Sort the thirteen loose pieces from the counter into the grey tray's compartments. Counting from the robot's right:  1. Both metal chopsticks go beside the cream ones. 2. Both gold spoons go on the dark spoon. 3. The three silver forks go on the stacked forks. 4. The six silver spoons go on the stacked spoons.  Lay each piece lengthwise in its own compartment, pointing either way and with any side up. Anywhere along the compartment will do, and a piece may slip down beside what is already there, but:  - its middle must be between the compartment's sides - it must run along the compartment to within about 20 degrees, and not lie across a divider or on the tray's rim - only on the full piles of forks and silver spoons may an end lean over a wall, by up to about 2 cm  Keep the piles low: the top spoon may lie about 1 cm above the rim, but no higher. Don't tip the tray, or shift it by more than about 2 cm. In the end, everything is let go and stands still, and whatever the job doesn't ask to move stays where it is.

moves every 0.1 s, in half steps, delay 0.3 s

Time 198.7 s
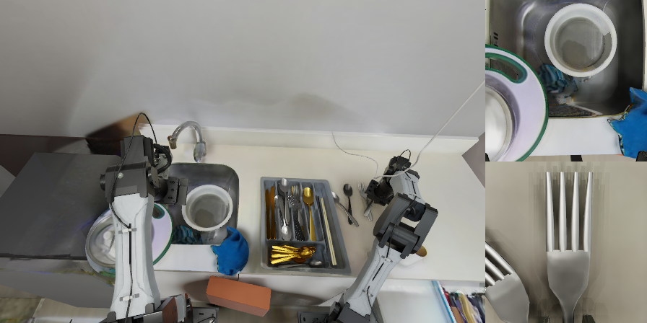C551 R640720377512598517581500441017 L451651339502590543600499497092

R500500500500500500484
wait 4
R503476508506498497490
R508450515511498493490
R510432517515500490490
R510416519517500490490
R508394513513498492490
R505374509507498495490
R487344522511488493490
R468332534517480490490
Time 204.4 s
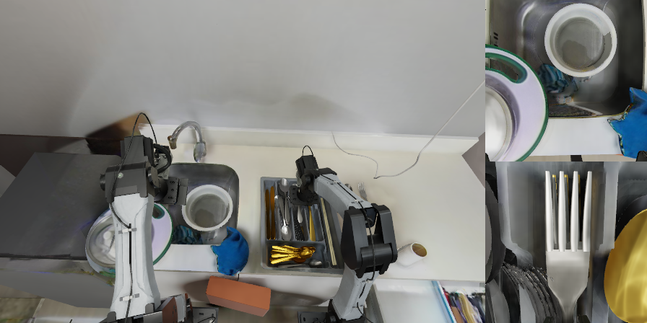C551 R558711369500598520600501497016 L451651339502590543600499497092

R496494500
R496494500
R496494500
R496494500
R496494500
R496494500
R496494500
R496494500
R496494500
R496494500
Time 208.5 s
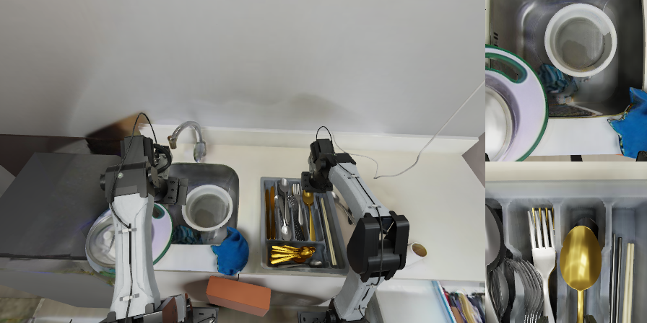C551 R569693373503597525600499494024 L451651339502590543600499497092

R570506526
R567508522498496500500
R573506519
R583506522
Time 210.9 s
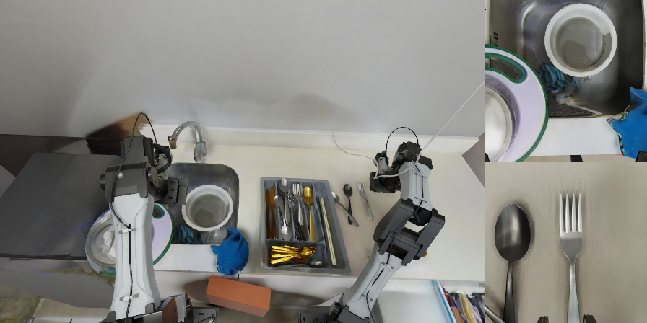C551 R631698376505597525600497492024 L451651339502590543600499497092

R513552494495500507500
R511550493495500507500
R511552493495500507500
R509550491493498507500
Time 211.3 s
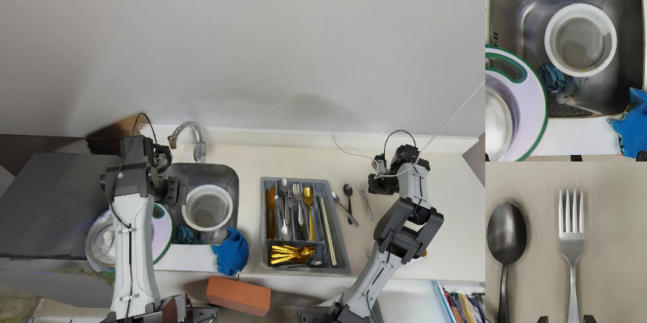C551 R631702377504597523600497492024 L451651339502590543600499497092

R509548491493498507500
R509544491495498507500
R507540493495500507500
R507536491495500507500
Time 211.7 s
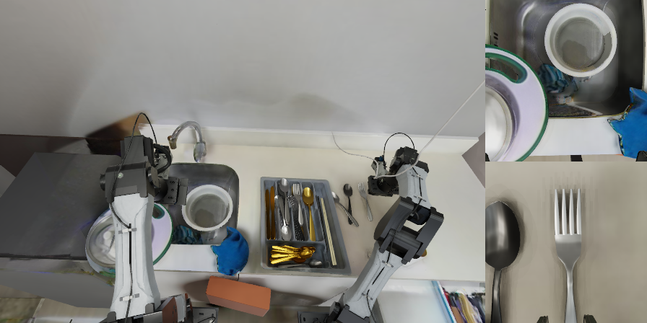C551 R632705376504597523600497492024 L451651339502590543600499497092

R505534493495500507500
R505534493495500507500
R505534493495500507500
R505534493495500507500
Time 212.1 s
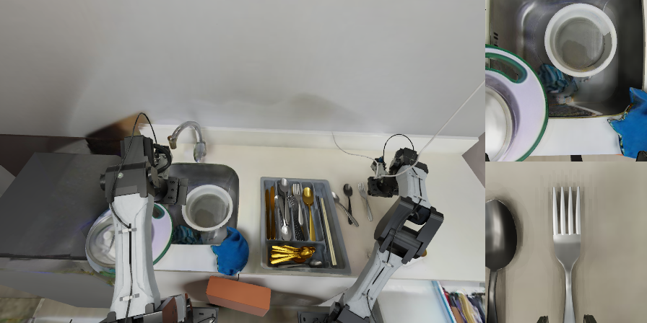C551 R632705376505597523600497492024 L451651339502590543600499497092

R505534493495500507500
R505528493497500506500
R502514498
hold
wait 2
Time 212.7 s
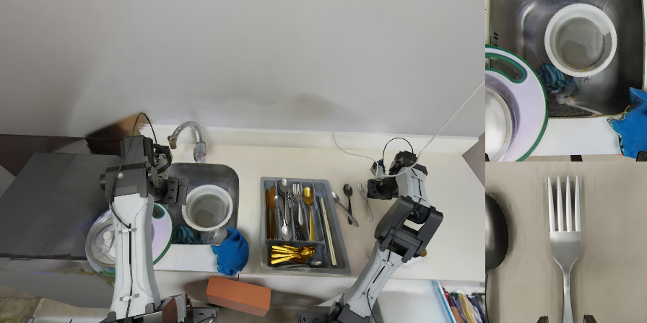C551 R633710375502598521600500492024 L451651339502590543600499497092

hold
R500508502500496500505
R500518500500494500505
R500530500
R498538496
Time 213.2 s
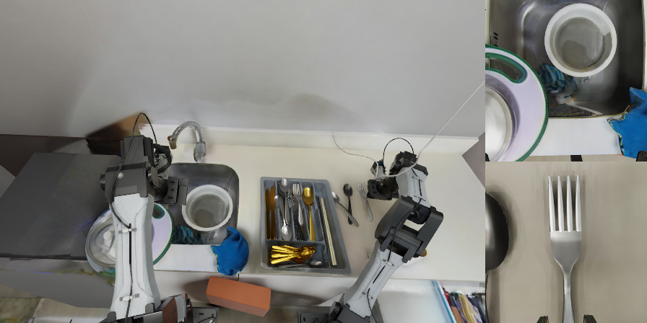C551 R633709376501598521600500492025 L451651339502590543600499497092

R498536496
R497530494
R500524496
R498522496
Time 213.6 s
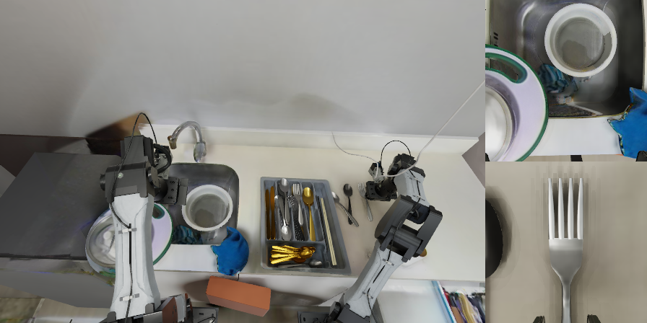C551 R633714376501598522600500494028 L451651339502590543600499497092

R500522496
R498520496
R500518496
R498514496
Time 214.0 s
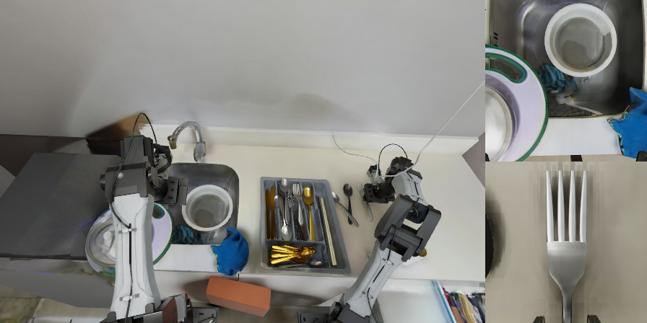C551 R633718376501598522600500494028 L451651339502590543600499497092

R500510496
R500508498
R500506498
R500504498
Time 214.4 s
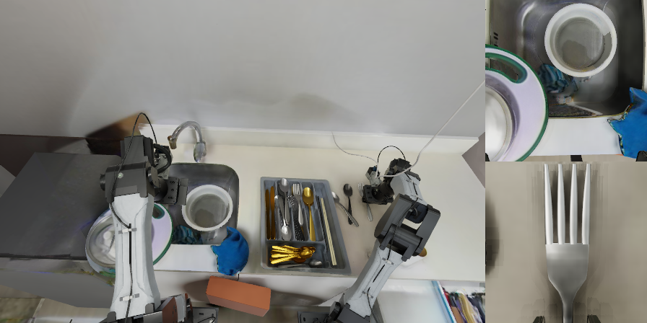C551 R633719376501598522600500495028 L451651339502590543600499497092

hold
hold
hold
hold
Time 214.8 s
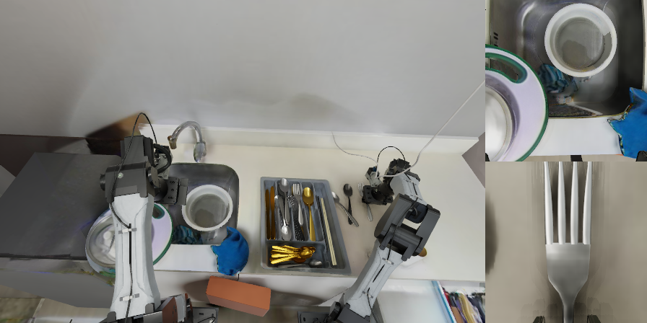C551 R633720376501598521600500495028 L451651339502590543600499497092

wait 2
R500502498498500500472
R500502498498500500472
R500502498500500500485
R500502498500500500485
R500502498498500500485
hold
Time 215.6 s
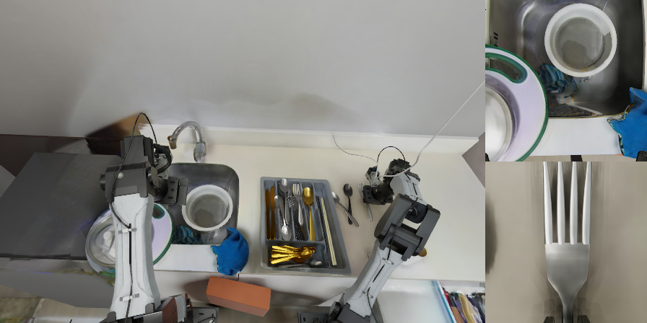C551 R633720376501598521600500495016 L451651339502590543600499497092

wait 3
R505476507506502497490
R510452515511500493490
R510434517515500490490
R512418519517500490490
R508398513513500492490
R505376511507500495490
R489344522513500492490
R473332529519500490490
R444366521517502490490
R424396521515502490490
R413420513511502493490
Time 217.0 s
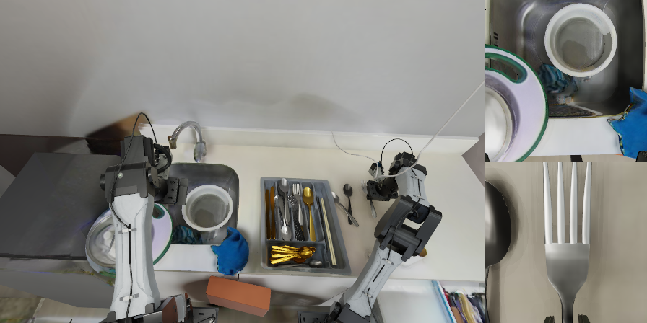C551 R631707374498598517600503495016 L451651339502590543600499497092

R439448499507506495490
R445460493505508495490
R439460493507508493490
R421456496509506493490
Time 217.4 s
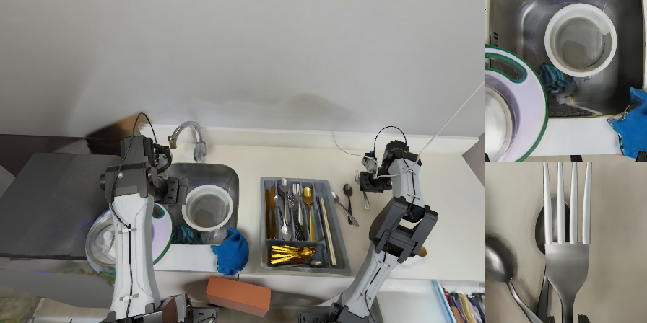C551 R617699377498598520600502498016 L451651339502590543600499497092

R413450495511504493490
R414452490511506493490
R420454488511508493490
R451458492511510493490
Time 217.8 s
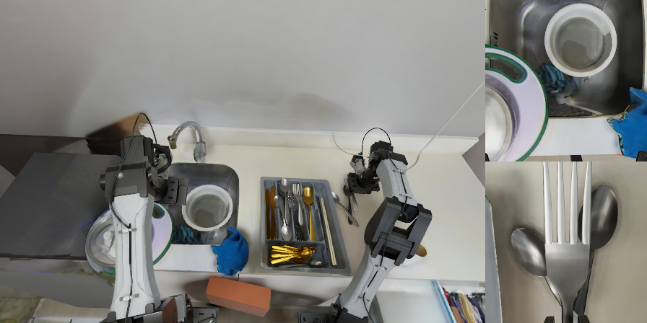C551 R605700375498598518600503498016 L451651339502590543600499497092

R450460488511510493490
R443462483511510493490
R425460479511506495490
R446458488511506495490
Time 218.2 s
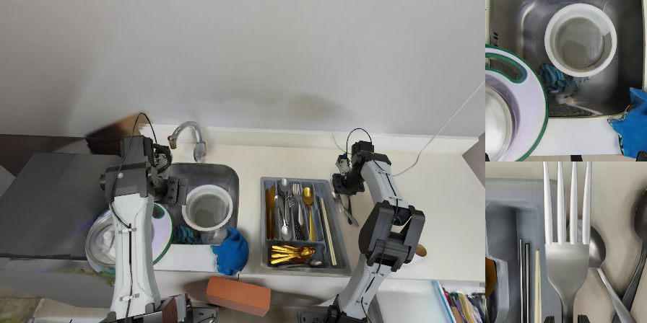C551 R594699373498598519600503497016 L451651339502590543600499497092

R450460484511508495490
R447464476511508495490
R430464468511506495490
R451460482514506496490
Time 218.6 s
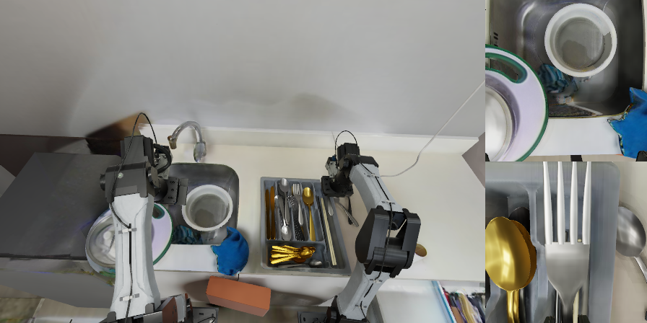C551 R583698370498598518600502498016 L451651339502590543600499497092

R455462479514508496490
R450466472512510497490
R433468460512508497490
R429474460512508497490
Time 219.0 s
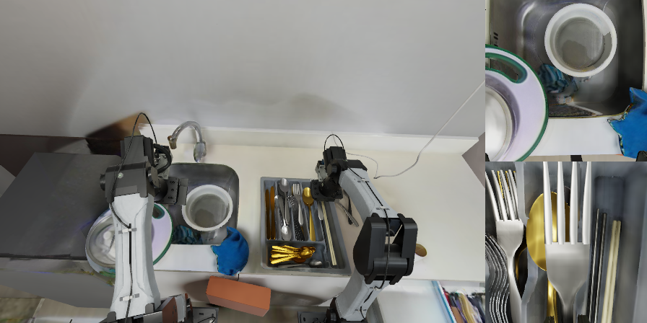C551 R573698365498598519600502498016 L451651339502590543600499497092

R435482460514508496490
R441490461512510497490
R467486474512510497490
R487498496512510497490
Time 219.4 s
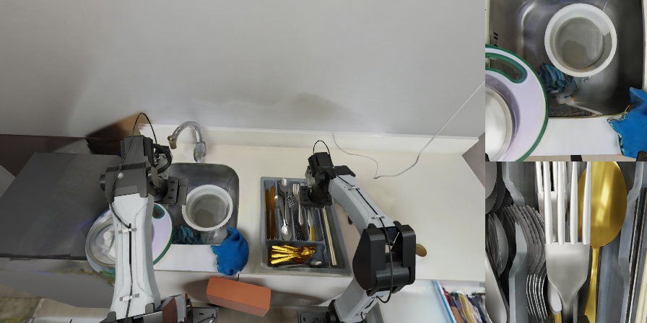C551 R560698358498598518600502499016 L451651339502590543600499497092

R503508510512510497490
R503516510509508495490
R503510506507506495490
R503512506503504496490
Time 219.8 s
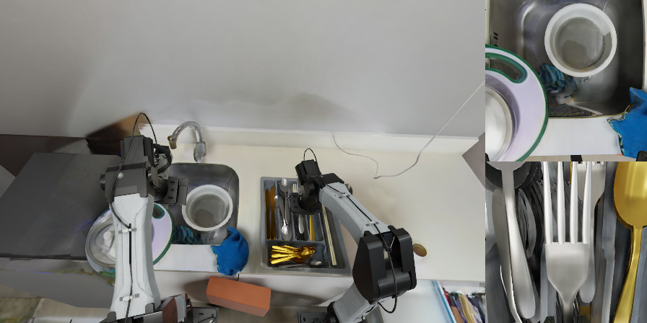C551 R555702355499598519600502497016 L451651339502590543600499497092

R503514506501504496490
R501516506501504496490
R500514504503504496490
R501510506505502495490
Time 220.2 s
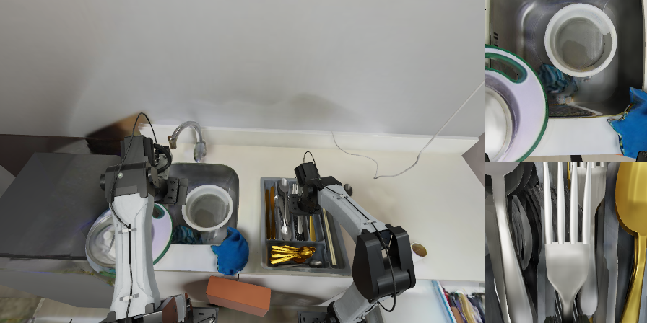C551 R555705356499598520600502496016 L451651339502590543600499497092

R501510506505502495490
R500508504503502496490
R502506502503502496490
R500504504505502495490
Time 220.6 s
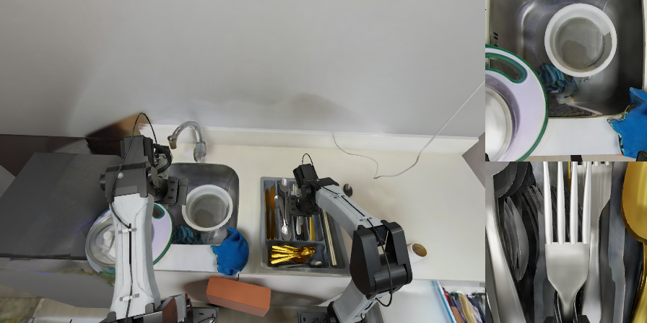C551 R555708356499598520600502496016 L451651339502590543600499497092

R500500504505502495490
R502498502503502496490
R502496502503502496490
R502496504505502495490
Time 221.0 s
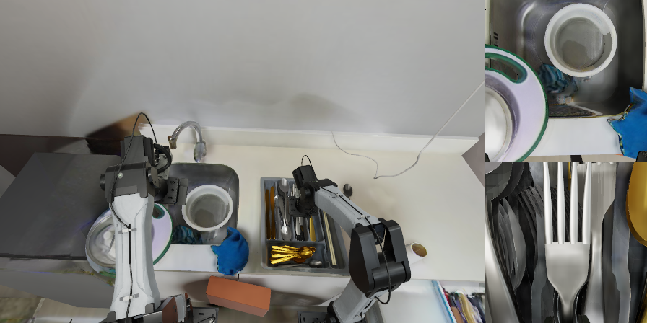C551 R555710356499598519600502496016 L451651339502590543600499497092

R502496502503502496490
R502496502503502496490
R502496502503502496490
R502496502503504496490
R502496502503504496490
R502496502503502496490
R502496502503502496490
R502496502503502496490
R502496502503502496490
R502496502503502496490
R502496502503502496490
R502496502
R502496502
R502496502
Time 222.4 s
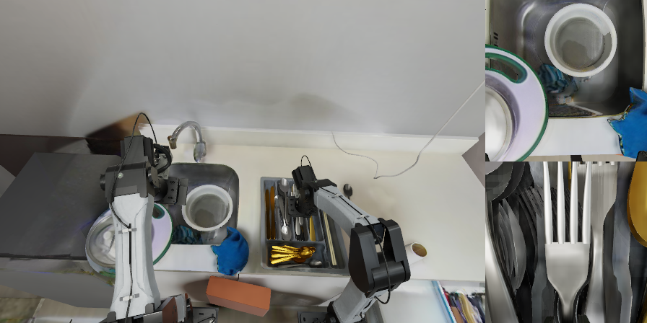C551 R555710356500598520600500496016 L451651339502590543600499497092

R502496502
R502496502
R502496502
R502496502
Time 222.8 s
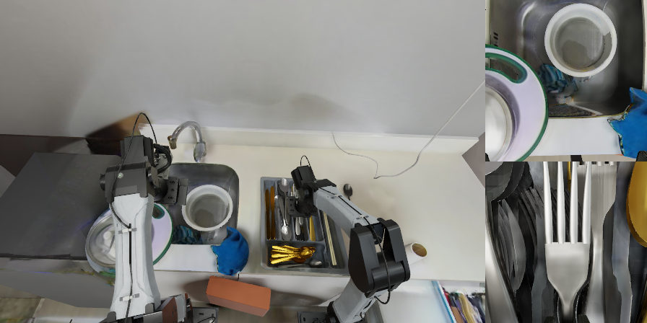C551 R555710357501598520600500496016 L451651339502590543600499497092

R502496502
R502496502
R502496502
R502496500502502500514
R502496500502502500507
R502496500502502500505
R496494500
R496494500
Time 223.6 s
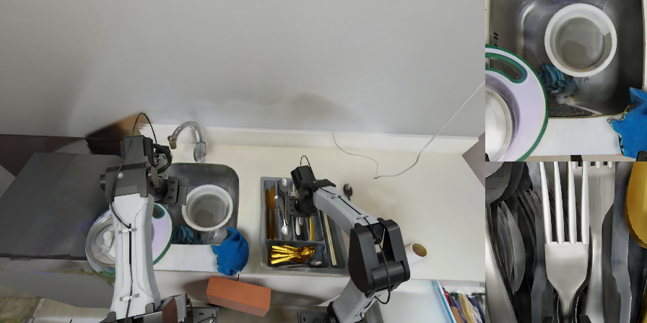C551 R555710357503598520600498495025 L451651339502590543600499497092

R496494500
R496494500
R493472509509498505500
R492450515515498506500
R492434517521498507500
R492426517523498507500
R496426513509500505500
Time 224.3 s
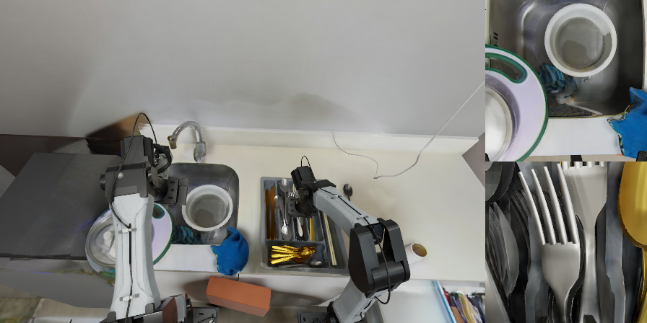C551 R555709357503598522600499494023 L451651339502590543600499497092

R499426508494504503500
R508442519493518505500
R516466534497534508500
R526490529495546511500
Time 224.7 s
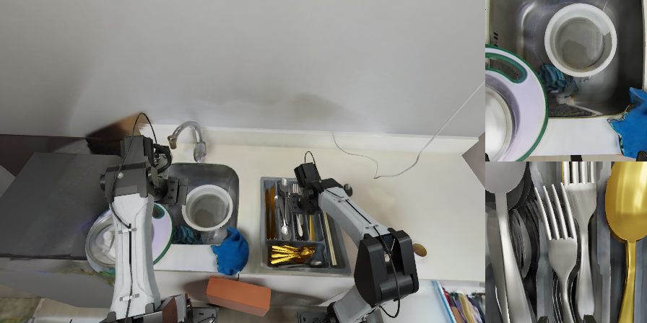C551 R556699356502597524600499494023 L451651339502590543600499497092

R533492526495552511500
R534484528499554510500
R536482530499554510500
R538488530499554510500
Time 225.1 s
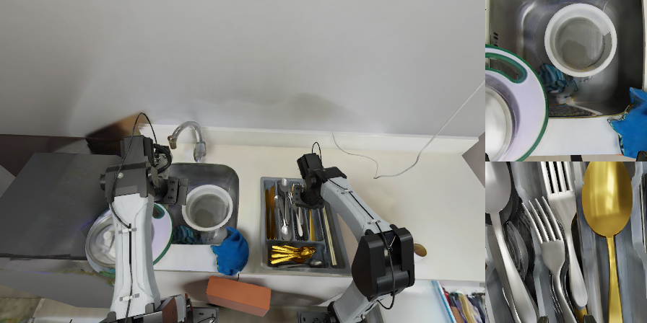C551 R558696359503598521598501479023 L451651339502590543600499497092

R540492529499556510500
R539494525499556510500
R539492525499556510500
R539492523499556510500
